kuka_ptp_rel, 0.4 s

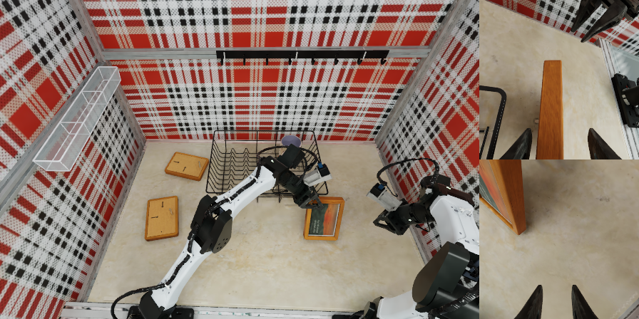R joints -28 88 68 -64 -24 -68, 286 -379 137, 27 31 -91, 67 -74 -5, 29. L joints -43 145 139 -51 49 20, 341 -187 152, -26 -79 -56, -91 0 41, 57. Camera -91 42 887, 64 4 -77, 4 -100 -2

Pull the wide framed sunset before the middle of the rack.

R: GRIP(30.5)
L: PTP_REL {A1 4.15, A2 -5.00, A3 -7.38, A4 8.37, A5 2.07, A6 -4.63}
L: GRIP(57.8)
